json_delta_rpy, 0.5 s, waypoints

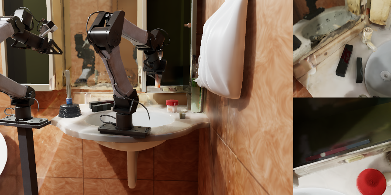R 325 -288 184, 74 -2 -67, -1 -100 1, 25. L 166 157 303, 77 -48 -43, -53 -85 -1, 59. Camera -885 -560 331, 95 26 -20, 26 -96 0

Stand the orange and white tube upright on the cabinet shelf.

{"right": {"position": {"x": 113.1, "y": -72.8, "z": 30.0}, "rotation": {"roll": -0.9, "pitch": -3.3, "yaw": -3.9}, "grip": 0.21}, "left": {"position": {"x": -0.4, "y": 0.3, "z": 0.5}, "rotation": {"roll": -0.4, "pitch": 0.1, "yaw": 0.1}, "grip": 0.65}}
